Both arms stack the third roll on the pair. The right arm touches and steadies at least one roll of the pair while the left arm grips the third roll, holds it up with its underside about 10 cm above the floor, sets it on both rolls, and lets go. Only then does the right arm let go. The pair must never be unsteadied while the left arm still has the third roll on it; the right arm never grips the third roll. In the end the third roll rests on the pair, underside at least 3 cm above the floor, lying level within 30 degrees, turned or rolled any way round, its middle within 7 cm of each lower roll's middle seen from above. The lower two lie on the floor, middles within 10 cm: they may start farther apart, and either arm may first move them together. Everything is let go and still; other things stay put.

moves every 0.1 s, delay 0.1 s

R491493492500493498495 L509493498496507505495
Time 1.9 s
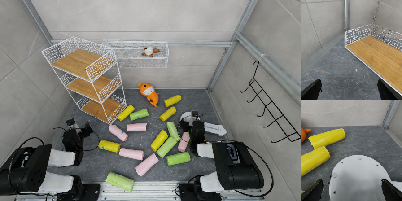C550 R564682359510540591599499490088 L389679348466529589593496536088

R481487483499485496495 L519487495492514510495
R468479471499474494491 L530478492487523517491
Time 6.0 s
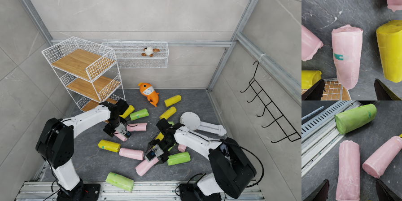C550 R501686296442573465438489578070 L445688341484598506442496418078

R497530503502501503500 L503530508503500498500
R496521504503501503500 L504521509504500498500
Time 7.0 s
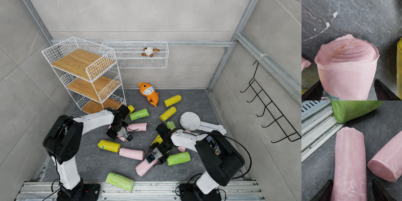C550 R501696297441573466438487578057 L446699342484598508442498419078

R501501498499501501491
R500499500499501501491
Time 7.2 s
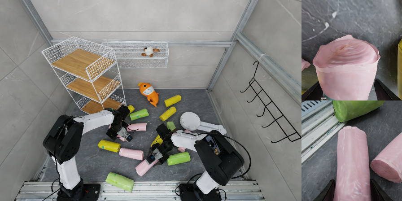C550 R501697296441573465439488578051 L446700343484598508442498419078

R499499500500501501491
R499499500500500500491
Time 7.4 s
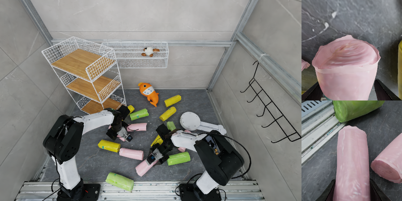C550 R501697296441573465439488578046 L446700343484598508441498419078

R499499500500500500491
R500499500500500500491
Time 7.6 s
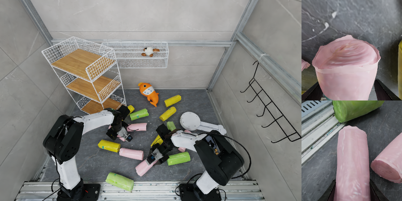C550 R501697296441573465439488578044 L446700343484598509441498419078

R500499501500500500491
R500499500500500500495
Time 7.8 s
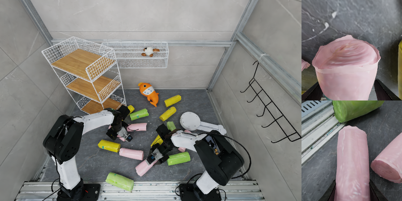C550 R501697296441573465439488578042 L446700343484598509441498419078

R500499500500500500495
R495498497500508500495 L500500500499499500495
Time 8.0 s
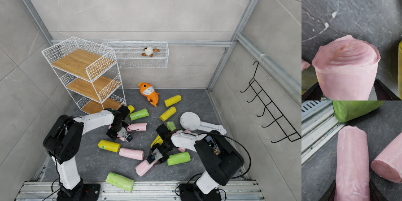C550 R501697296441573465439488578042 L446700343484598509441498419078

R490497493500515500506 L500500500500499500495
R486497491501521500500 L500500500500499500491
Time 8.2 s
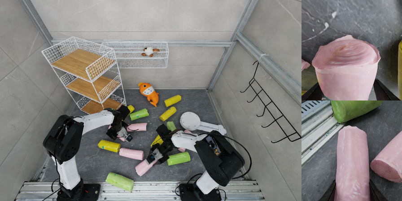C550 R501697296440572467442488580042 L446700343484598508441498419075

R483497493501525500500 L500499500500500499491
R480497502503529500500 L500499500500500499491
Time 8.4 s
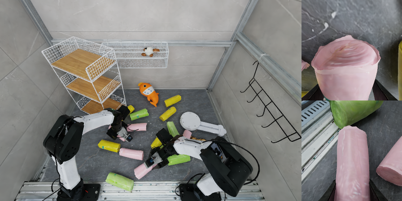C550 R500697291438572470448490585043 L446700342484598508441498419068

R479498506503531500500 L500499500500500500491
R479497507503532501500 L499499500500499500491
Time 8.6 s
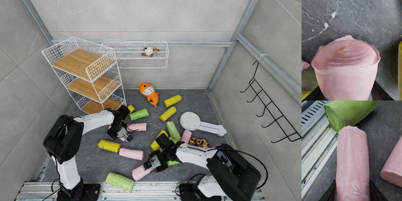C550 R497697288436573477458491590043 L446700342484598508441498419062

R480497508503533501500 L499499500500499500491
R481498508504534501500 L500499500500500500491
